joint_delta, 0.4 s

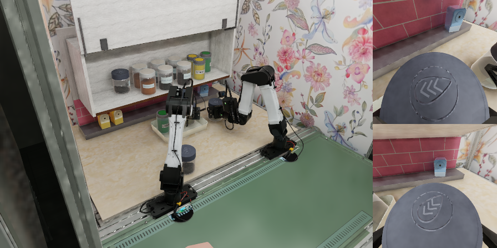R joints 24 114 26 73 35 11, 404 -232 64, 96 -20 -21, -22 -98 -4, 91. L joints -41 127 76 20 -4 -2, 449 -73 59, 70 -51 -51, -59 -80 -1, 85. Camera -668 694 866, 69 -47 -54, -56 -83 0

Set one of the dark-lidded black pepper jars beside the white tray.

R541393443397537517501 L490438427519494491480
